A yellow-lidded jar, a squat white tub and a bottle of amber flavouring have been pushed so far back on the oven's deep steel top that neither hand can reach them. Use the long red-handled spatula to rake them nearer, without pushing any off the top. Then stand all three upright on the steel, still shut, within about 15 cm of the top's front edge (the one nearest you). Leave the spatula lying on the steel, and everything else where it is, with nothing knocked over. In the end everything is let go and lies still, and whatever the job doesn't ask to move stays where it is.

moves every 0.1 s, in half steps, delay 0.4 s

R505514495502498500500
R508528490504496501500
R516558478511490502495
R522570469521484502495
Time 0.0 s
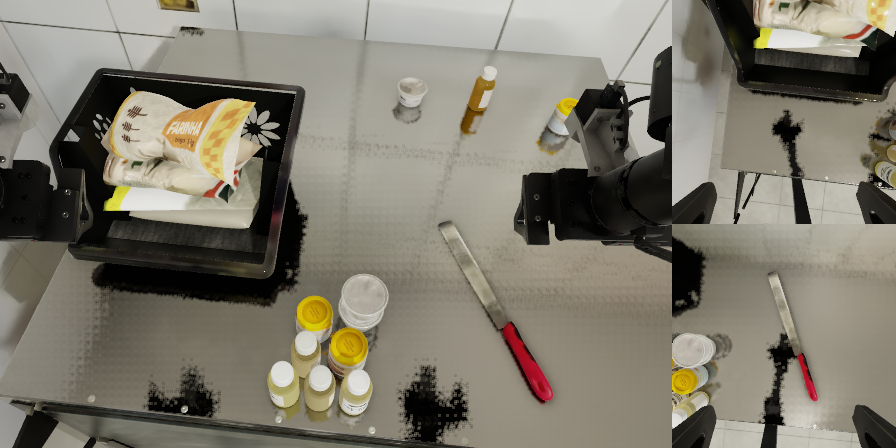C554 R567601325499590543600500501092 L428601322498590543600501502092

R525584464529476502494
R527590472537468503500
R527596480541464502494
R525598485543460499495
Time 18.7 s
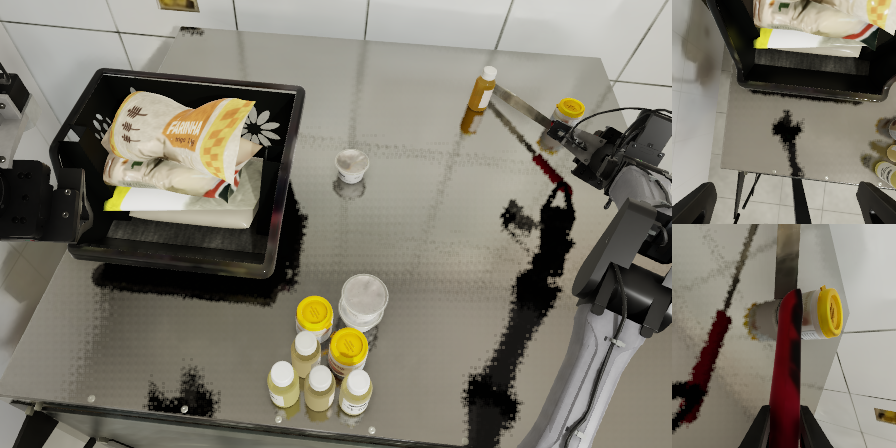C554 R633661418515552584543420542019 L428601322498590543600501502092

hold
hold
hold
R498498500502494500490
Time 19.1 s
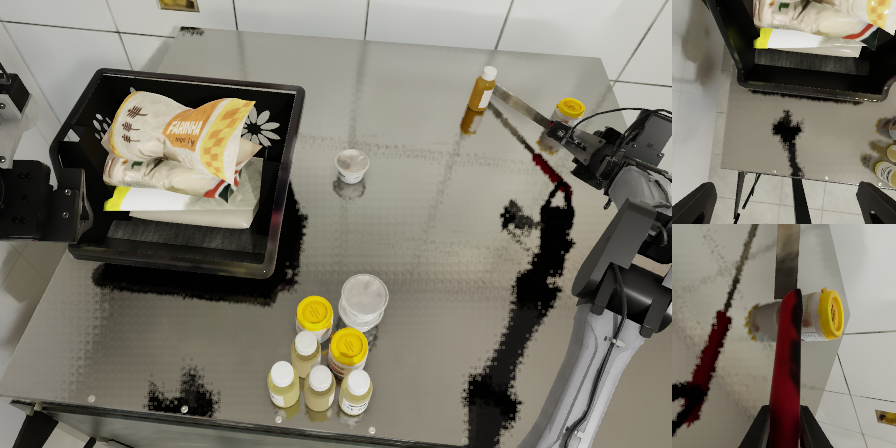C554 R633661418514552584543420542019 L428601322498590543600501502092

R496500499500488498490
R489500498500476498490
R485502495500468498490
R475504487499460496490
R472508475497458496490
R459512461495456497490
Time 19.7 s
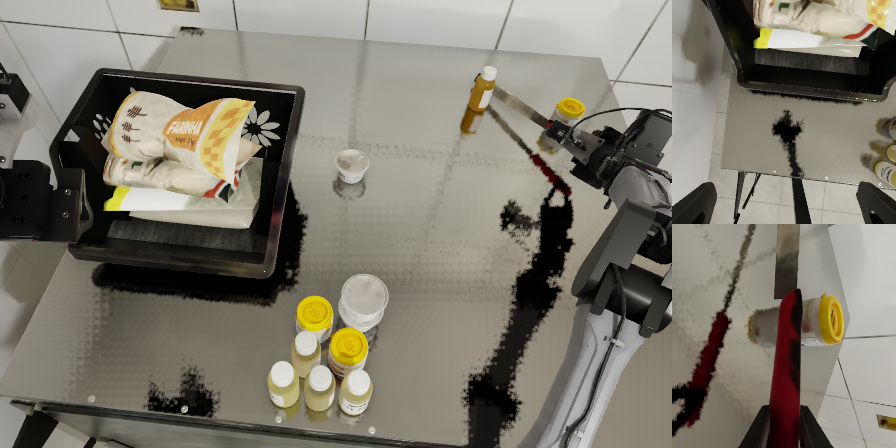C554 R631661419510552585542420544019 L428601322498590543600501502092

R448510453498456498490
R435508440498462498490
R429492431500466498490
R434476426500472490490
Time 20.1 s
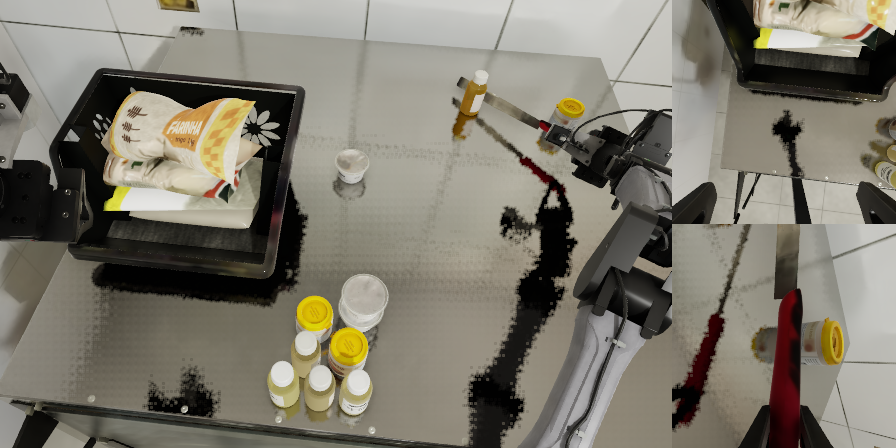C554 R627662417494551586533420550019 L428601322498590543600501502092

R444468428503478485490
R446468427505480485490
R448470425505482485490
R450470424507482486490
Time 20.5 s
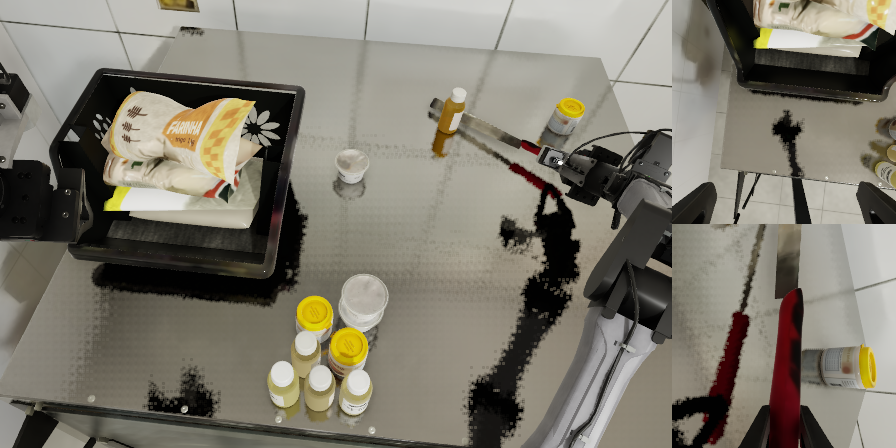C554 R617666407479552583530423556019 L428601322498590543600501502092

R450472424507484486490
R457472431507484486490
R465470440507486486490
R490456459505494487490
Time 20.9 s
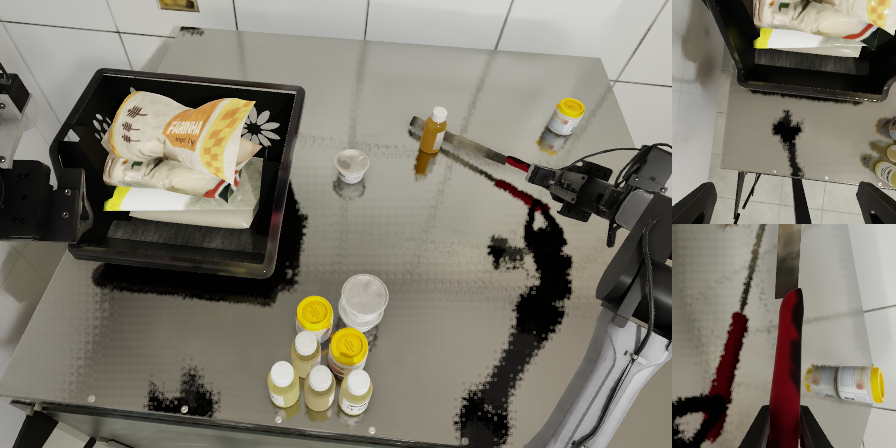C554 R609666398474553581526423558019 L428601322498590543600501502092

R511444471506502489490
R534428465506514489490
R549418449502526491490
R563418418503536493490
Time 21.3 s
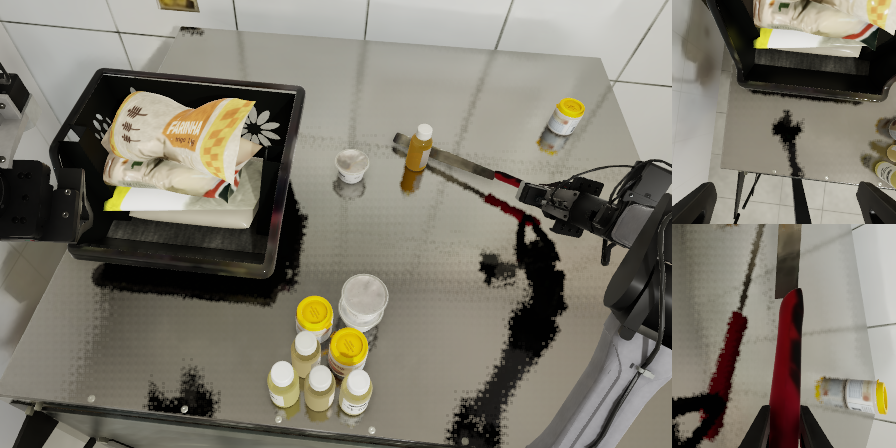C554 R603665390470552580522422559019 L428601322498590543600501502092

R571422398503544493490
R583434387503550495490
R594440391503554495490
R610446408503556493490
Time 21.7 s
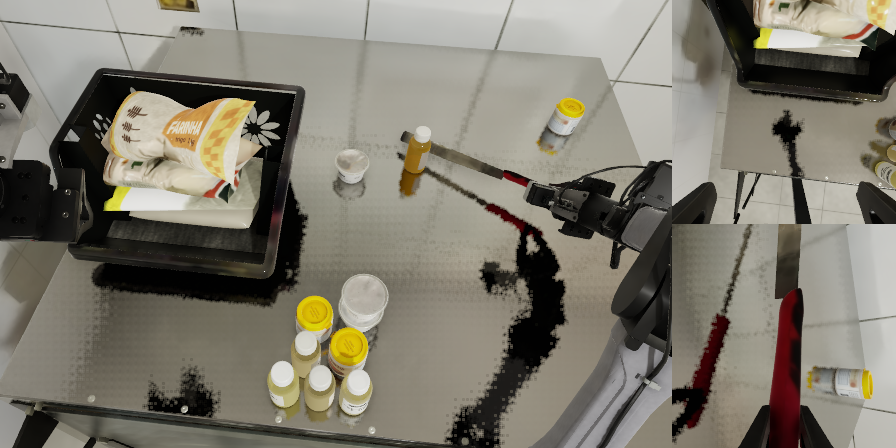C554 R608658386478552582525421557019 L428601322498590543600501502092

R619452421503556493490
R625460442503554493490
R628468456503552493490
R631472480502548491490
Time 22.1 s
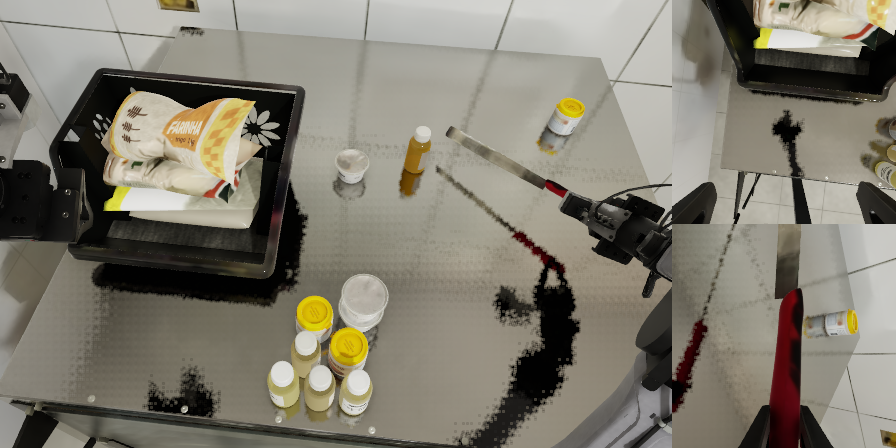C554 R624652368501553585540422548019 L428601322498590543600501502092

R639476500504546491490
R638496515503542493490
R632512516499540496490
R615520532500532498490
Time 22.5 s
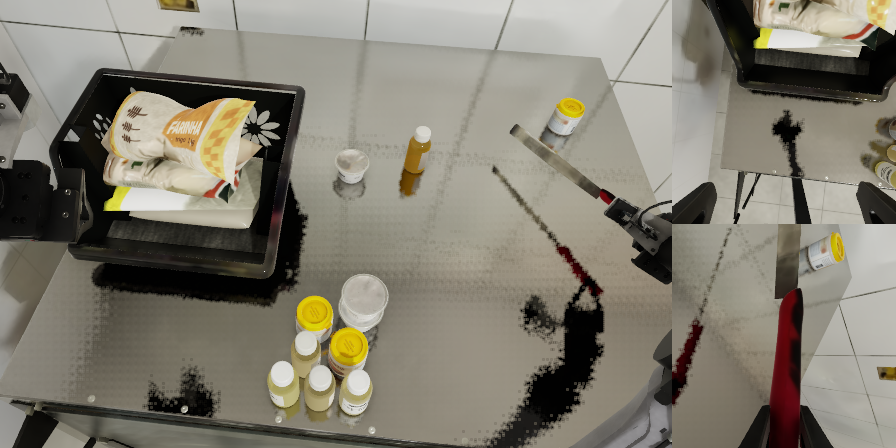C554 R640650363519553582548422539019 L428601322498590543600501502092

R599520543498528498490
R566526556498518500490
R539532561496510501490
R512536567495502503490
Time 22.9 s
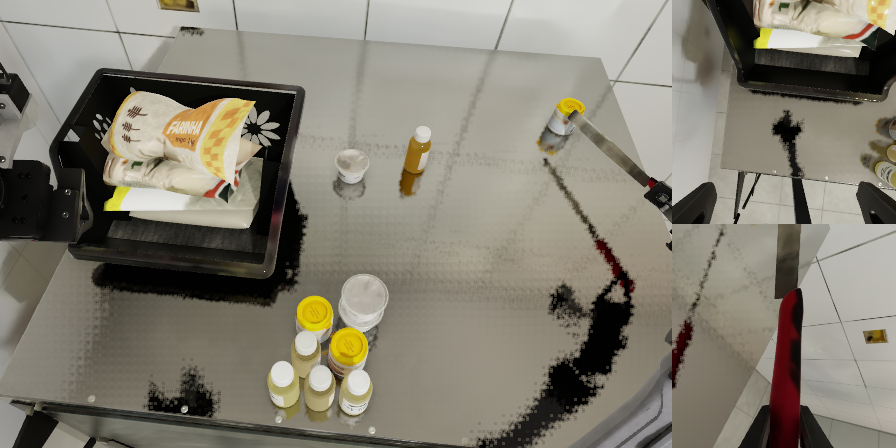C554 R662651370535551579552419529019 L428601322498590543600501502092

R494536573495496503490
R487532568494496501490
R490530561494496501490
R493526548494498501490
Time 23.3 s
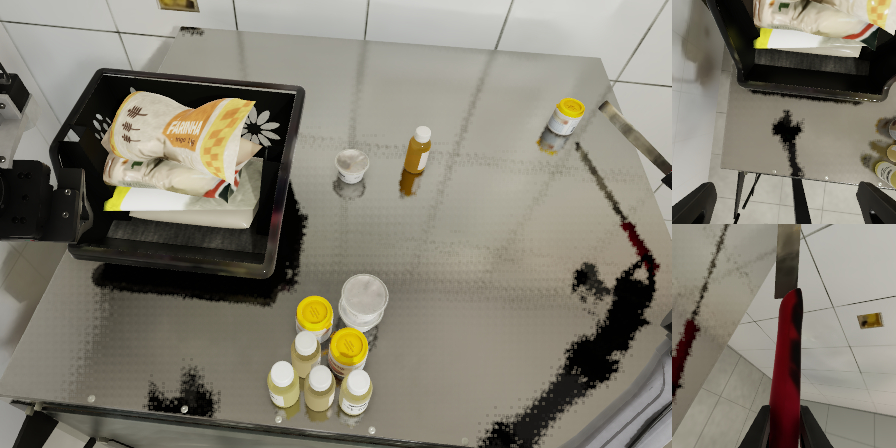C554 R671655379538550578552419526019 L428601322498590543600501502092

R496524540
R498518519494502501490
R501514504494504501490
R503508495494504501490
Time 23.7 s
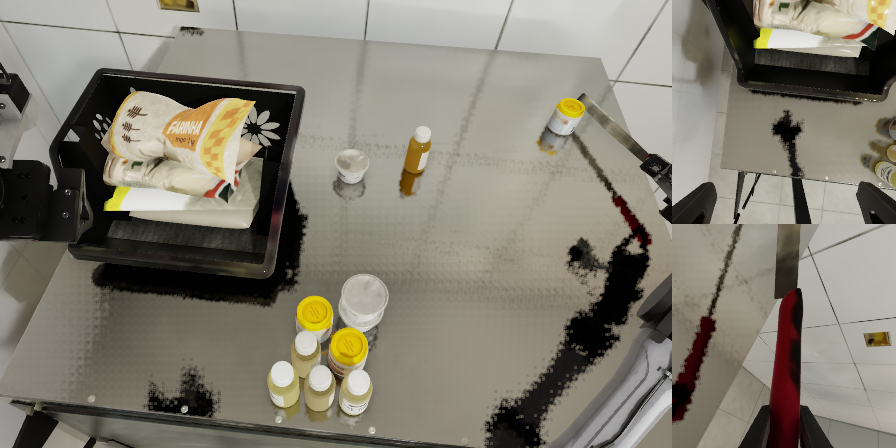C554 R668659392533550580551419529019 L428601322498590543600501502092

R507504494496506499490
R507502494498506498490
R507504494
R504502497
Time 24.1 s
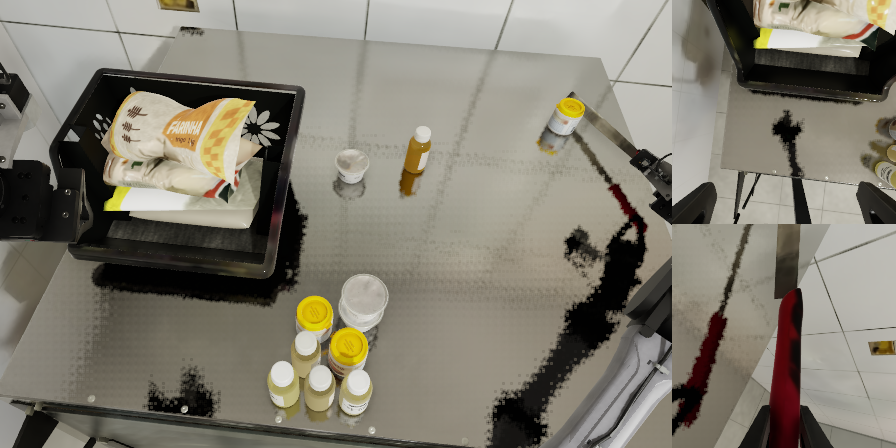C554 R667661395532551580551420531019 L428601322498590543600501502092

hold
hold
hold
hold
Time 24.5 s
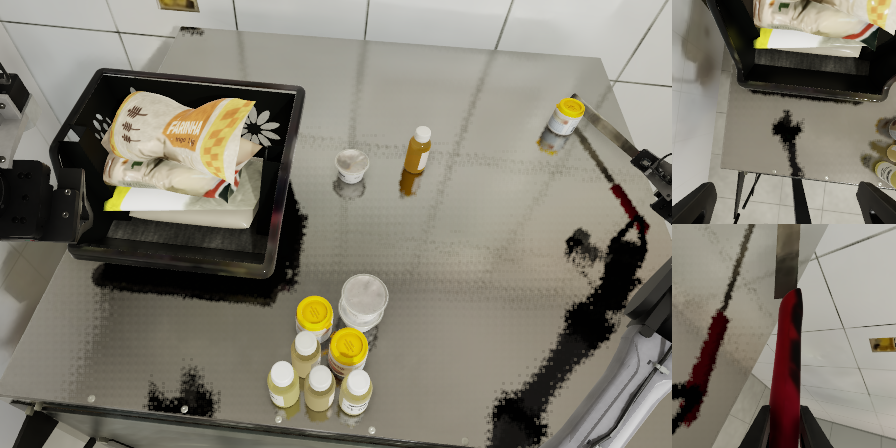C554 R668661395534552579551420531019 L428601322498590543600501502092

hold
R494502499500492500490
R492502500500486500490
R486502501500476500490
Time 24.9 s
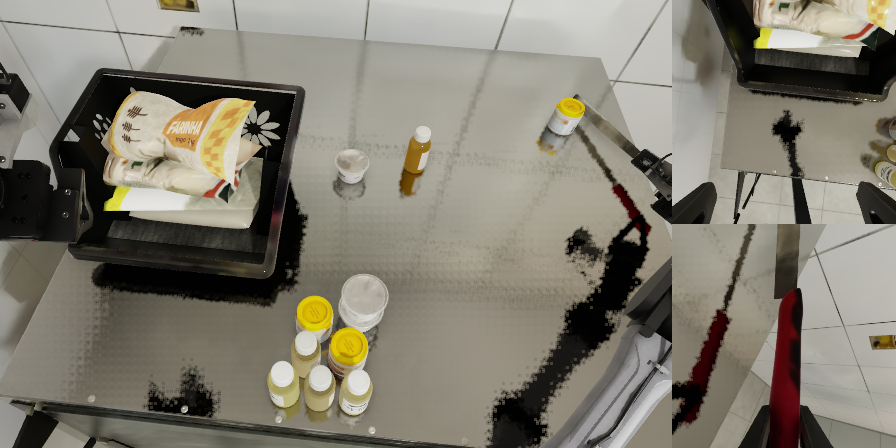C554 R668661395534552578552420531019 L428601322498590543600501502092

R482502502500466500490
R472500502500456498490
R471498496500450498490
R457502480500450500490
R441504471500450500490
R420510459498454502490
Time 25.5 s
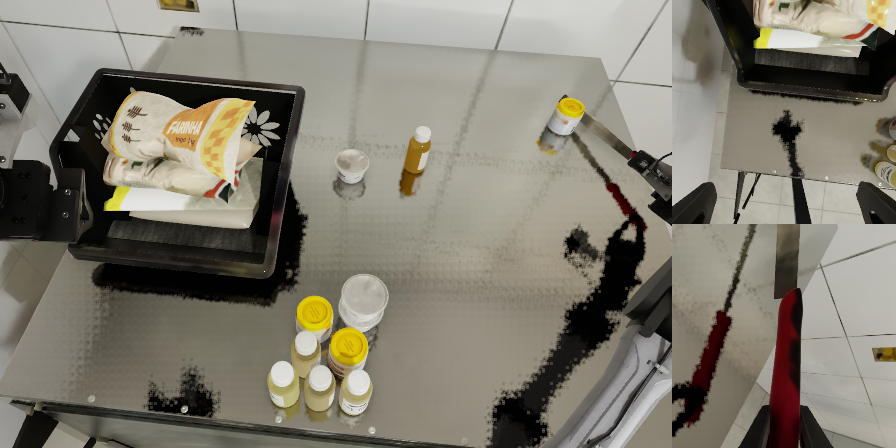C554 R665661396526552581549420536019 L428601322498590543600501502092

R406496450500458500490
R408480439499466494490
R414472438502470487490
R421470441503474485490
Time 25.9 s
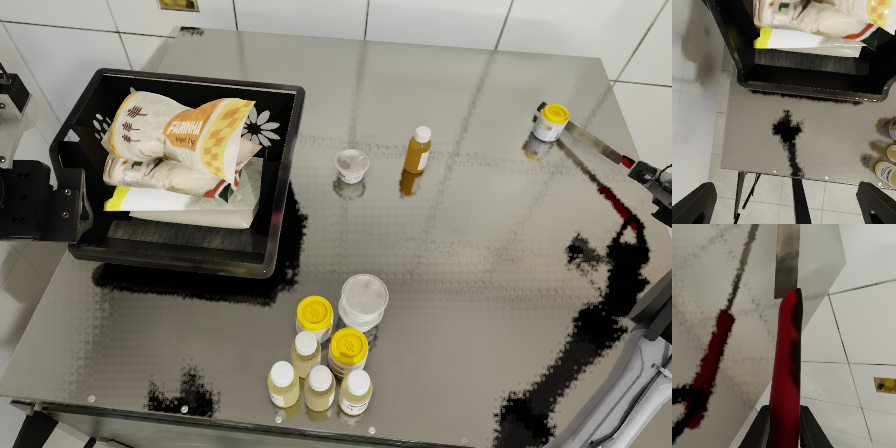C554 R661665393509552585544421543019 L428601322498590543600501502092

R425470440505476485490
R438470447505480485490
R450470455505482487490
R470470473505484487490
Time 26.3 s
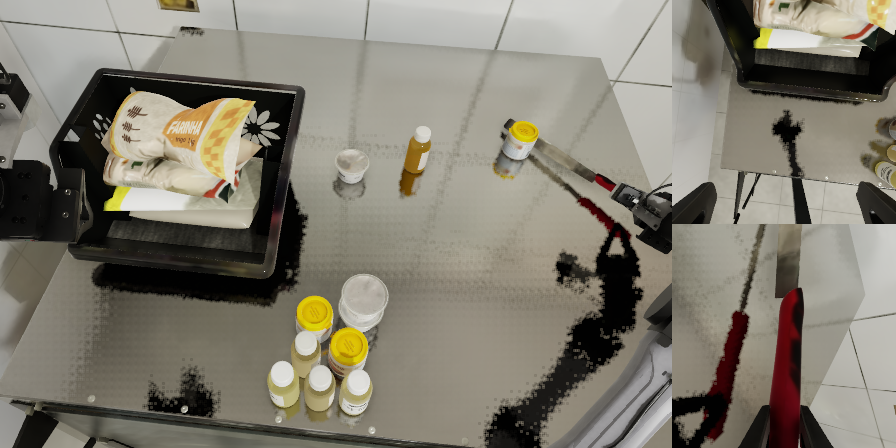C554 R647666384497553585542424549019 L428601322498590543600501502092

R482470483505488487490
R488470490504490489490
R489472488504490489490
R489472488502490491490
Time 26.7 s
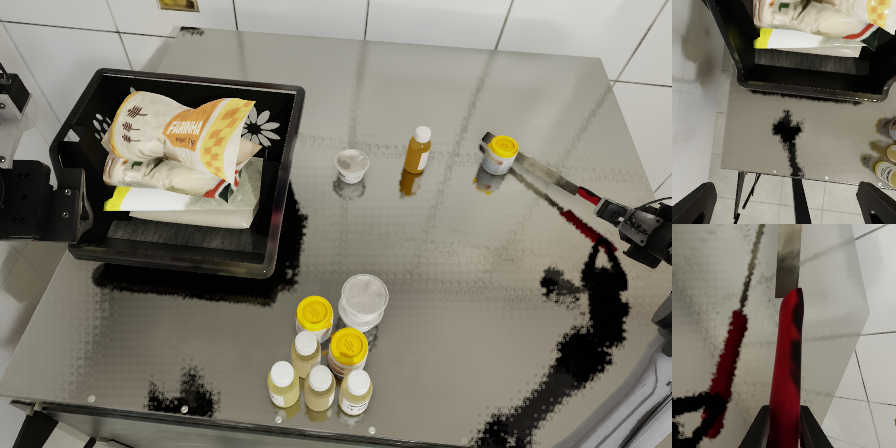C554 R638665378493553585538423551019 L428601322498590543600501502092

R489472488502490491490
R490476490503492493490
R490484492
R493490495
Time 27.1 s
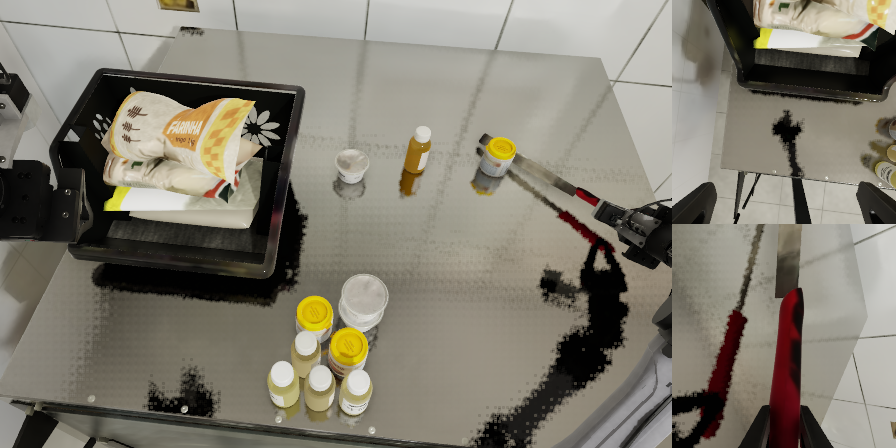C554 R638665378493552585536422551019 L428601322498590543600501502092

R497494496
R498496498
R500496500
R500496502
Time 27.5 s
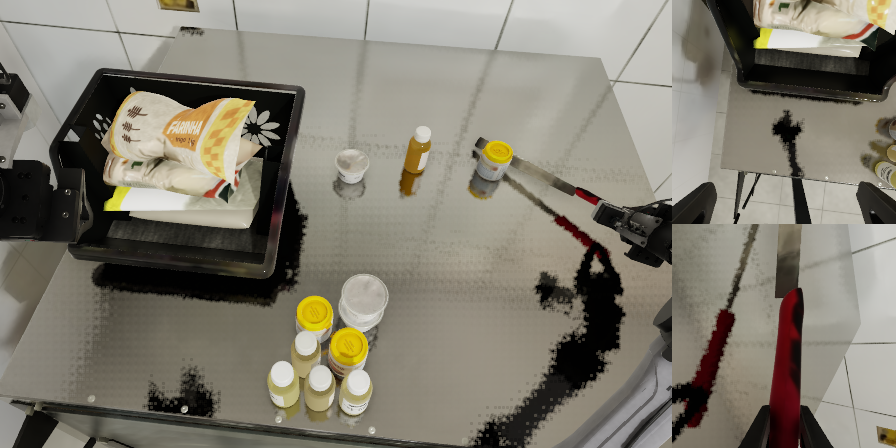C554 R637662377493552585530420552019 L428601322498590543600501502092

R500494502
R500496502
R500496502
R500496502
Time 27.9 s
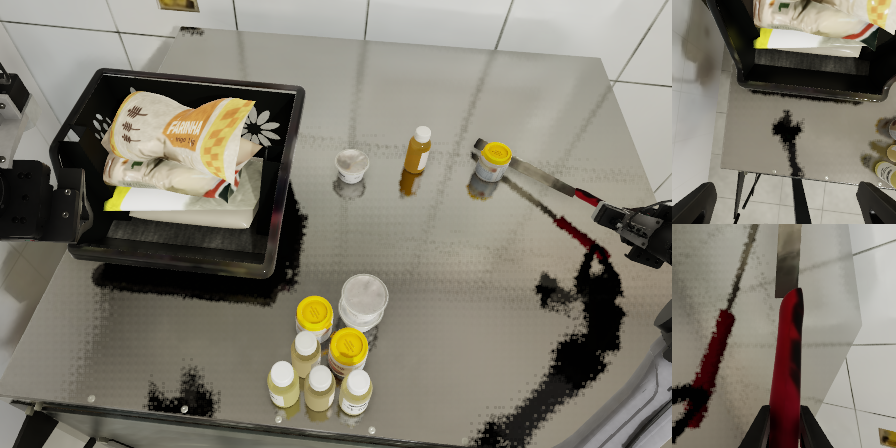C554 R637662376492552585531420552019 L428601322498590543600501502092

R502496502
R502496502
hold
R502498502
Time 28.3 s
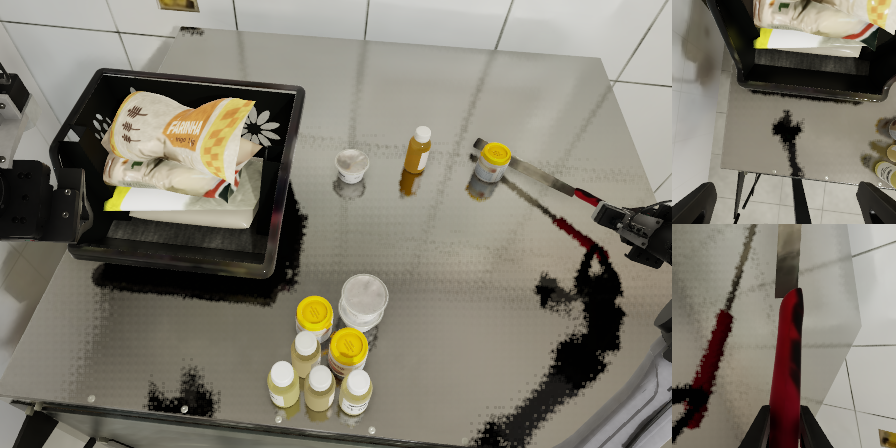C554 R636662376491552585531420552019 L428601322498590543600501502092

hold
hold
R511480502500508498490
R521464502500514498490
R526454499495524505490
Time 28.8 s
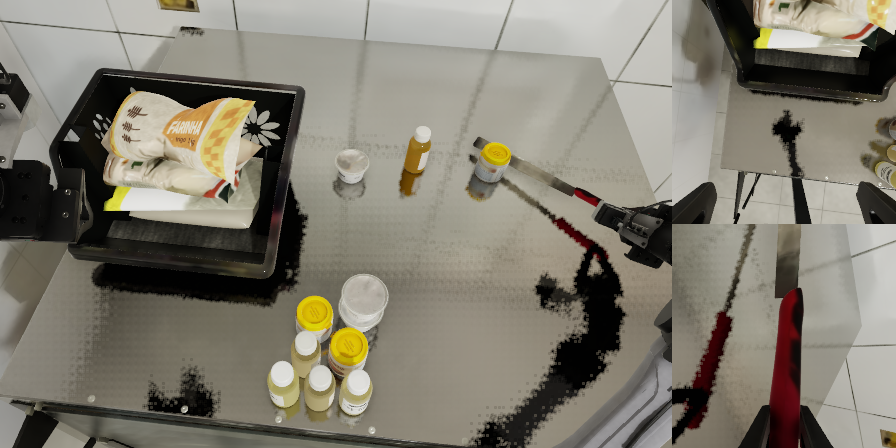C554 R636662376491552585532420552019 L428601322498590543600501502092

R529454494492532512490
R525476485485538527490
R520498478482542540490
R514516471476548552490
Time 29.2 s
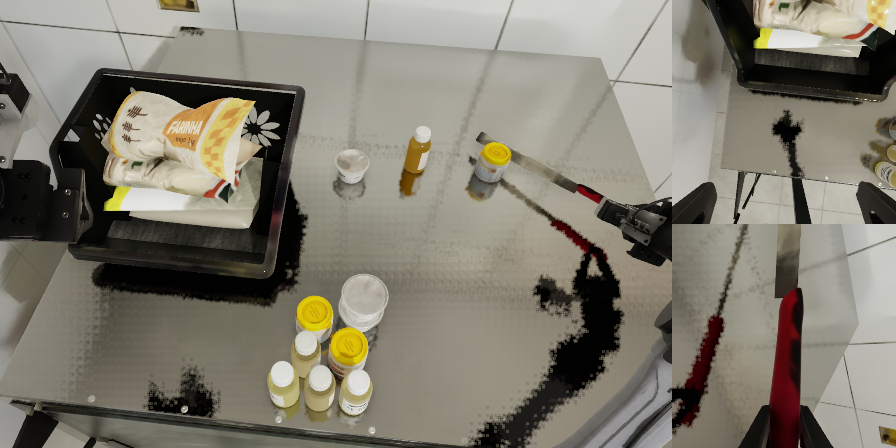C554 R637658377493551586534420550019 L428601322498590543600501502092

R513522465473550559490
R513520463474552562490
R513514463474554564490
R513510463474554562490
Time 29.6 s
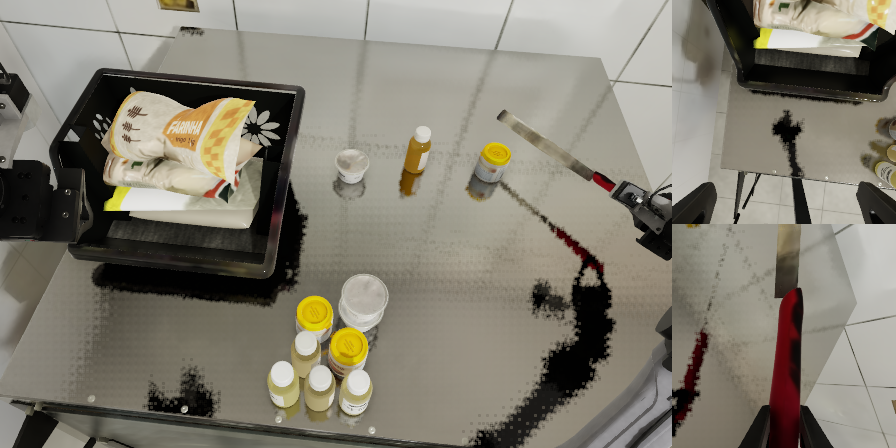C554 R638654374498555584555431547019 L428601322498590543600501502092

R513506465476554562490
R511506465475552560490
R509506465477550558490
R509522472479542547490
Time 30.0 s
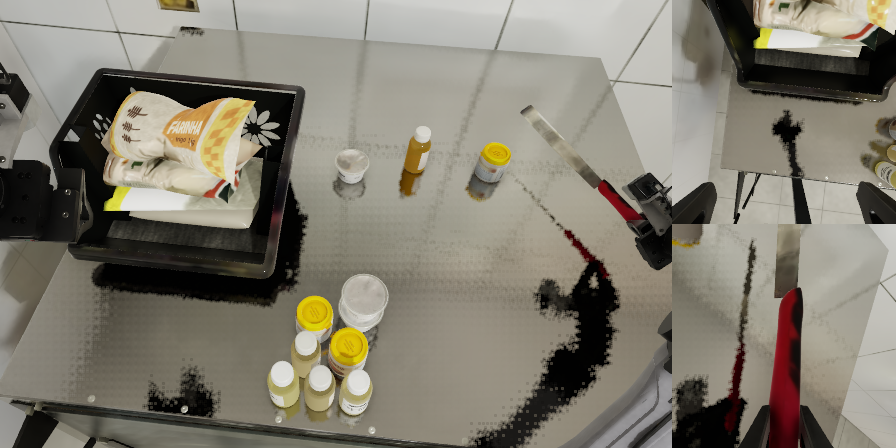C554 R638658369497565576583460537019 L428601322498590543600501502092

R505540476481534538490
R505560483485522526490
R508576490489514515490
R509584492489508508490
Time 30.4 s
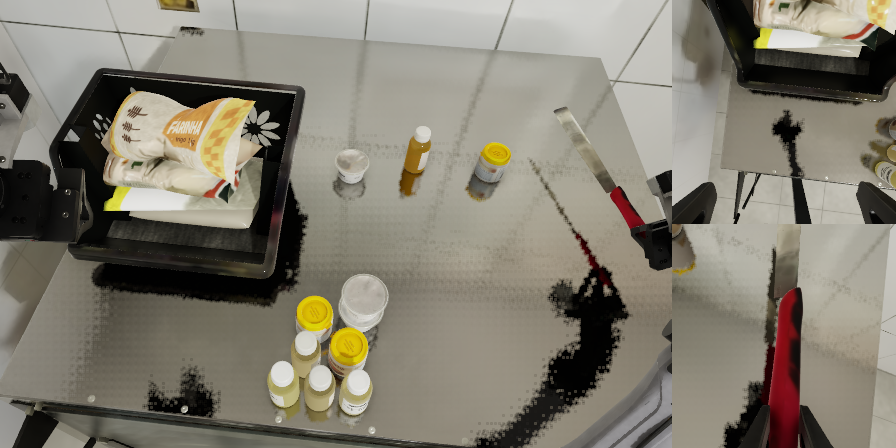C554 R638659363494570571598492517019 L428601322498590543600501502092

R507592493489504506490
R505600493489502504490
R505600493490502502490
R505586493490502502526
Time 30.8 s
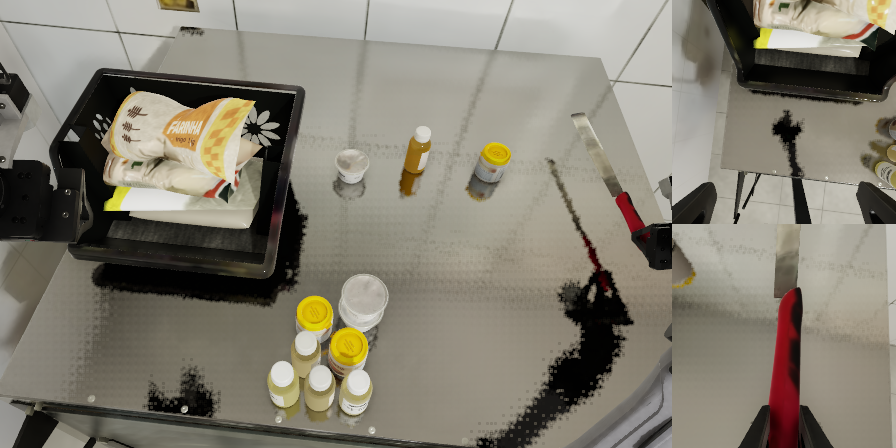C554 R638660363494571570599499510019 L428601322498590543600501502092

R507572494492502502526
R507562494492502500521
R505564493490502502500
R502566489490500502500
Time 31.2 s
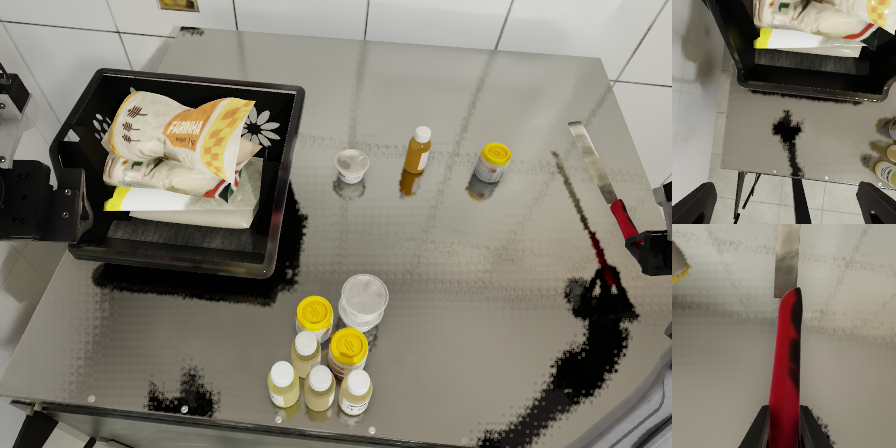C554 R638666362493572569600501510022 L428601322498590543600501502092

R502568489489500504500
R500564488489500504500
R500550488490500502500
R501526494494500499500
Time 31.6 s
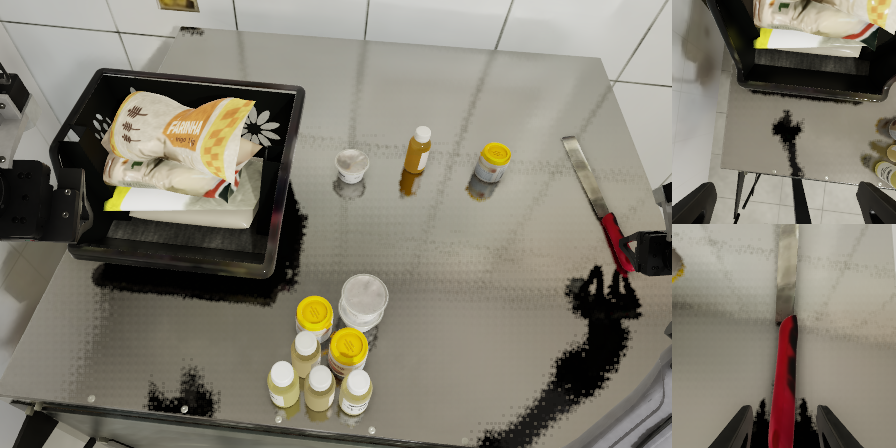C554 R639665363494571571600499509043 L428601322498590543600501502092

R504506497
hold
hold
hold
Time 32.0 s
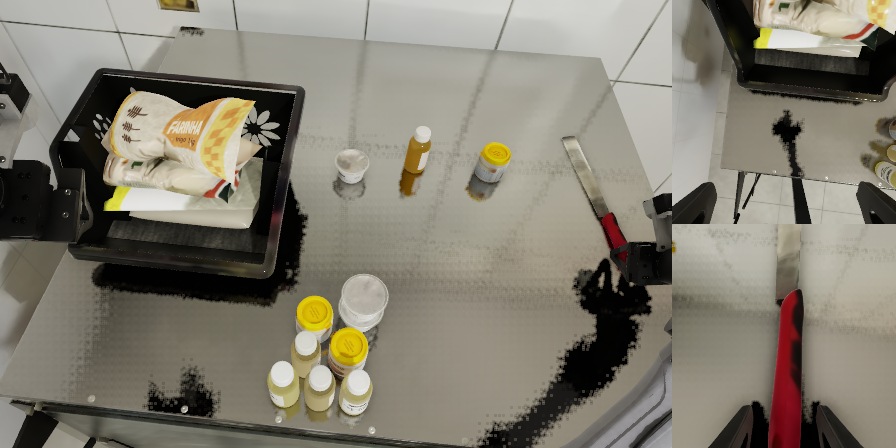C554 R638673362492574567600503508043 L428601322498590543600501502092

hold
R501480504
R501462506
R491434514
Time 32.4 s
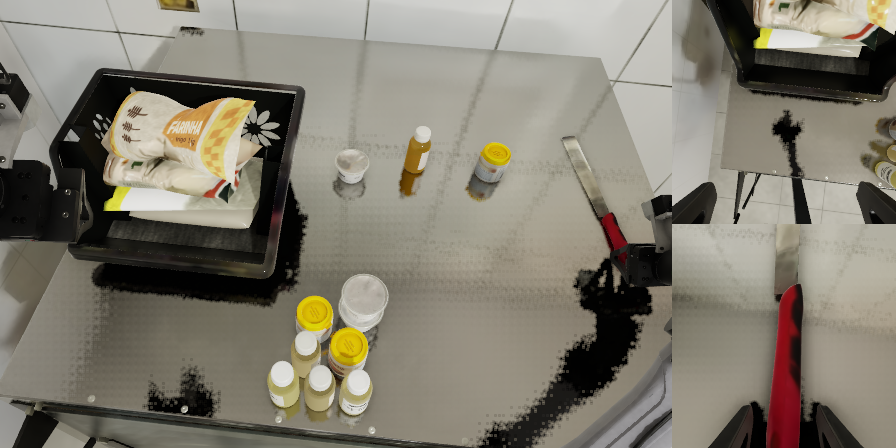C554 R639674361493574567600502509043 L428601322498590543600501502092

R484406522502502500500
R457404537502506500507
R431402551504512499506
R393408575506516499511
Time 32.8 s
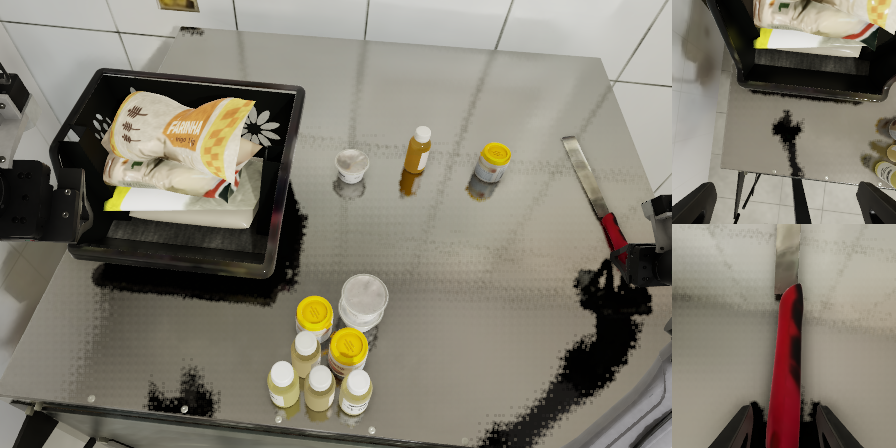C554 R639673361493574567600502509043 L428601322498590543600501502092

R368424584508520498508
R365438591508526498512
R374442593510532498508
R386436593514536497512
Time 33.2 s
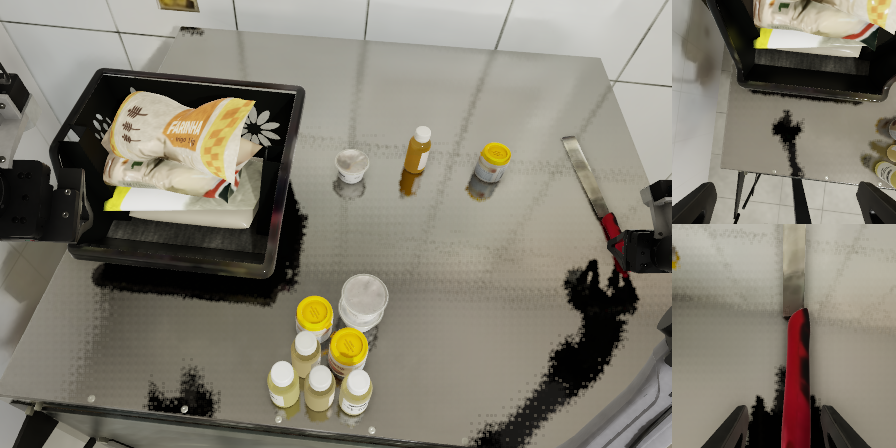C554 R631666367494576565600502507053 L428601322498590543600501502092

R390430592516538497508
R397426586516538497511
R403424583518538496507
R433424571518534496507
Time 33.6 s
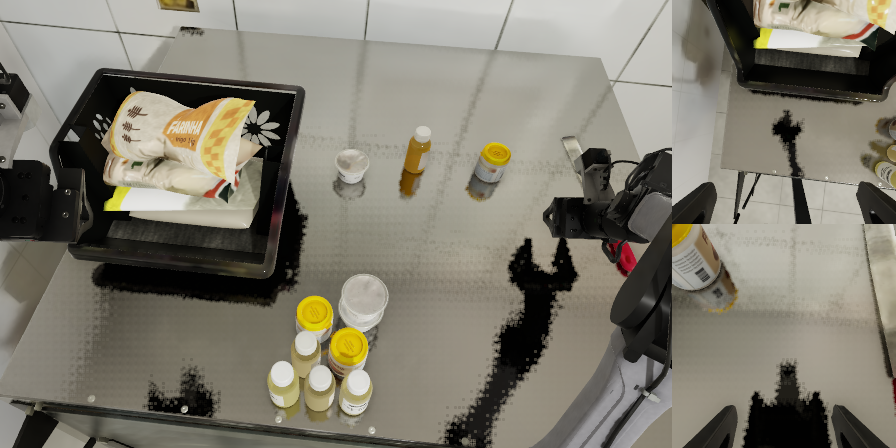C554 R606666380498578563600502501068 L428601322498590543600501502092

R458424566520532496500
R491438545518526496500
R508456527512520500500
R513468516510516500500
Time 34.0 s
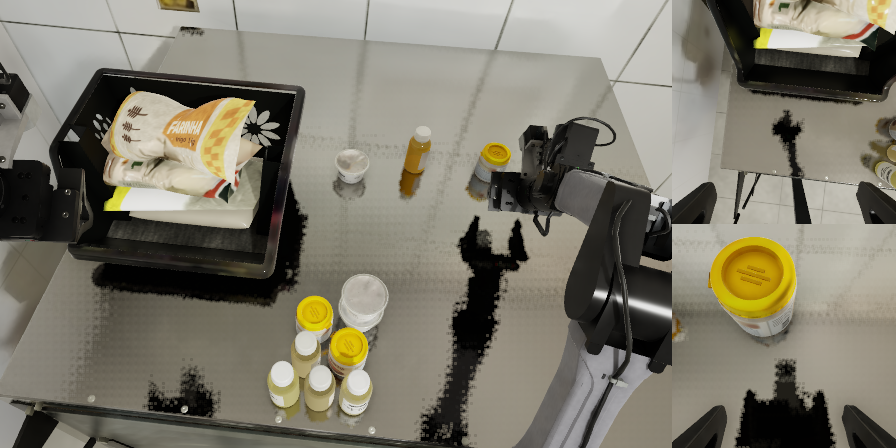C554 R585664391505577563600500492080 L428601322498590543600501502092

R509468516510512500500
R508470517510510500500
R505470515510508500500
R503470516508506500500
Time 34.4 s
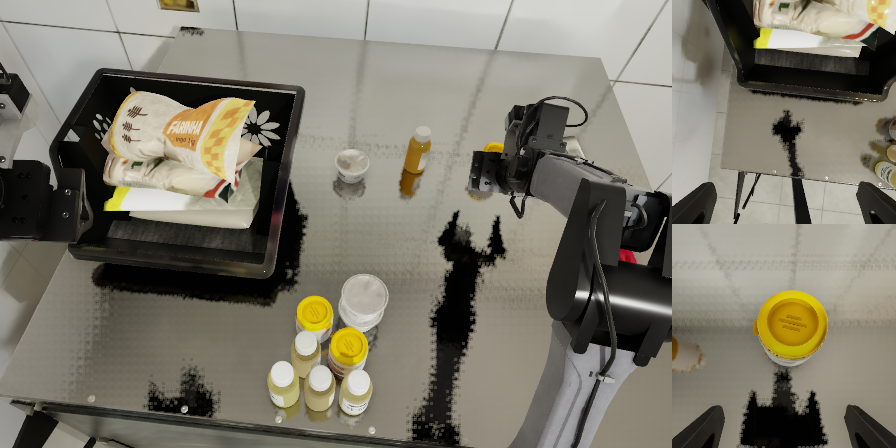C554 R583660395510575565599499485081 L428601322498590543600501502092

R503474514508504498500
R502480510506502499500
R500490502
R500494500
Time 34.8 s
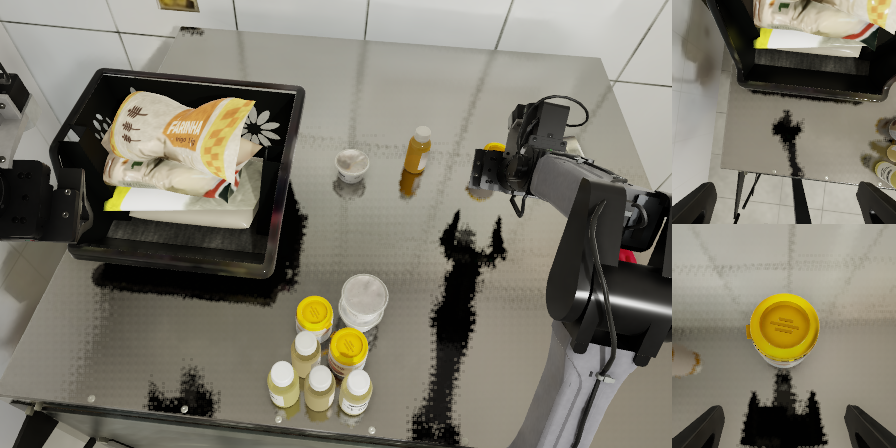C554 R584658396512574566598500482081 L428601322498590543600501502092

R498494500
R498494500
R500494500
R500494500
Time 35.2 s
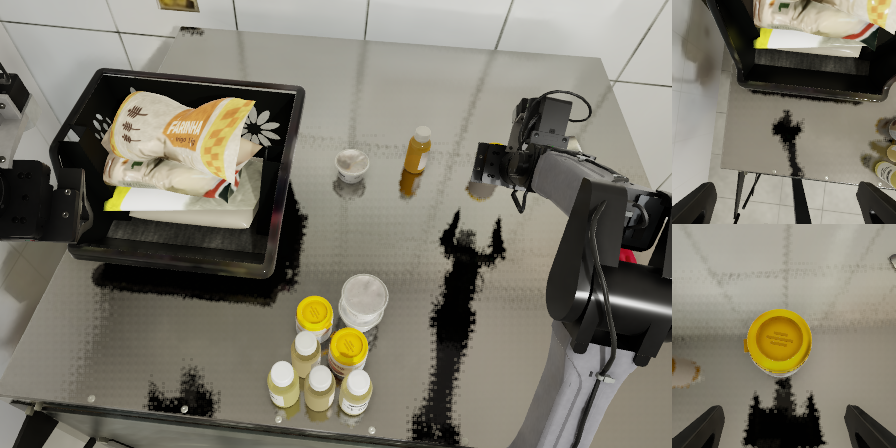C554 R585656398514572568598500481081 L428601322498590543600501502092

R500496500
R500494500
R500496500
R498496500
R498496500
R501508514
R501520526
R506542548
R506578560
R505608556490498502500
R503616546488498502500
R501592535490498502500
R498570529494498501500
R495550515494498501493
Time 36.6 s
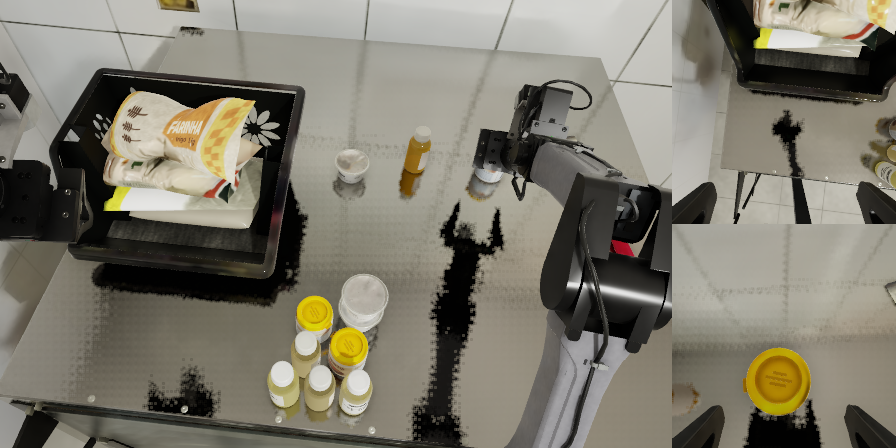C554 R587659407514569570598500480081 L428601322498590543600501502092

R493544506494498501493
R491546498492498502486
R491548496492498502486
R491548496492498502486
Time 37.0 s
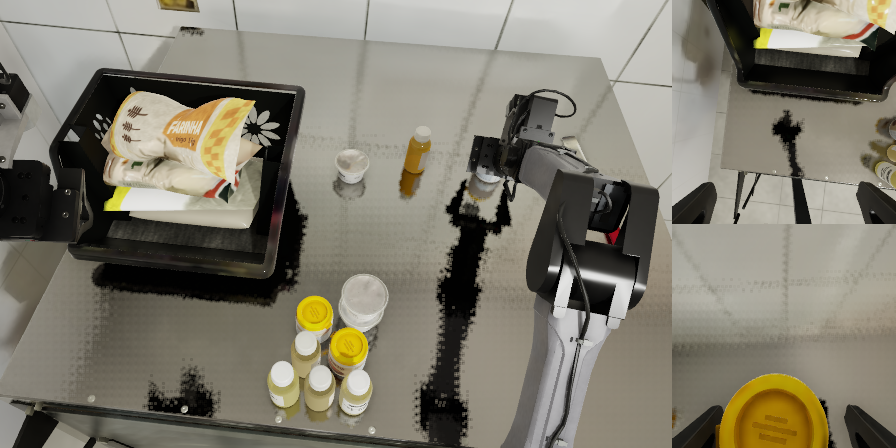C554 R588666412514570570598500480079 L428601322498590543600501502092

R491548496492498502486
R493544495492498502486
R493540493492498502486
R492538491490498502493
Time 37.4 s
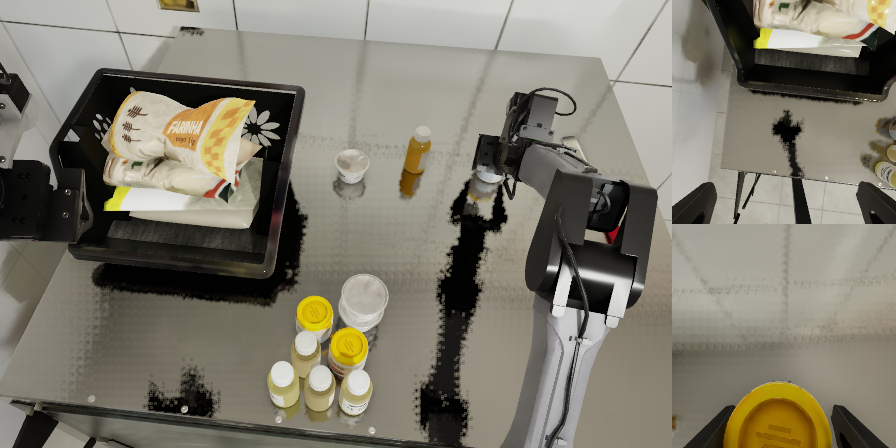C554 R588666412514570570598500480059 L428601322498590543600501502092

R493538487490498502493
R493538485488498502493
R492538483488498502490
R492538483488500502490
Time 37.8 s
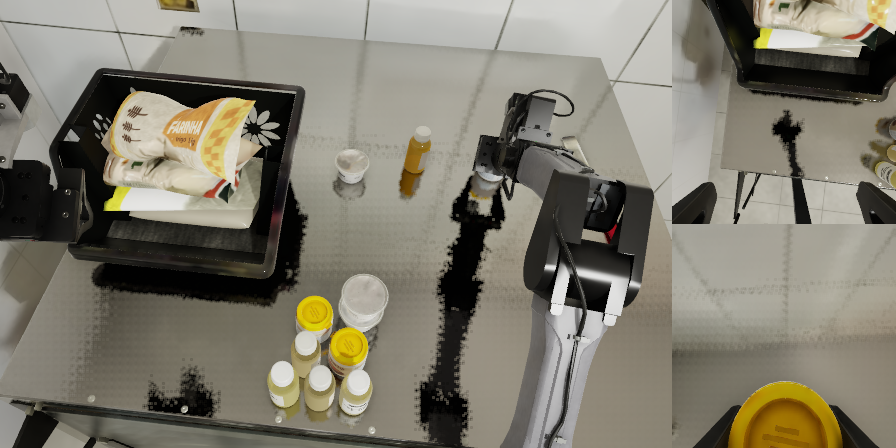C554 R588666414514569571598500481056 L428601322498590543600501502092

R492536483488500502490
R493536485488500502490
R493536485488498502490
R493536485488498502490
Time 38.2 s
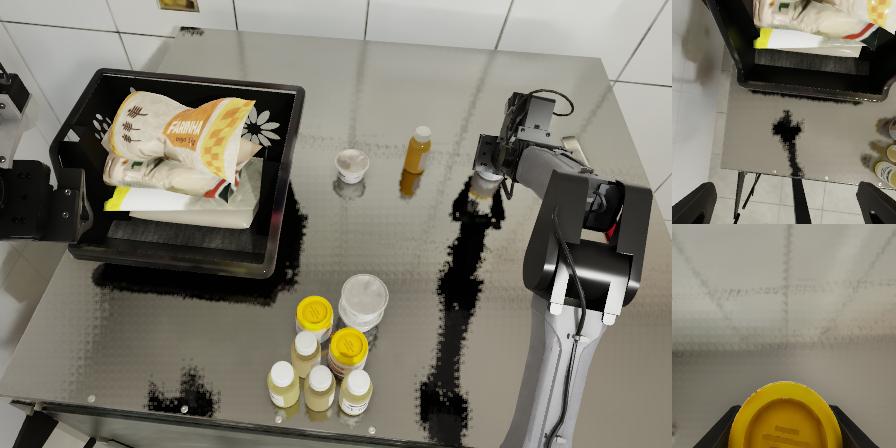C554 R588666414514569571598500481056 L428601322498590543600501502092

R492536483488500502490
R494536483488500502490
R494536483488500502490
R492536483488500502490
R492536483488500502490
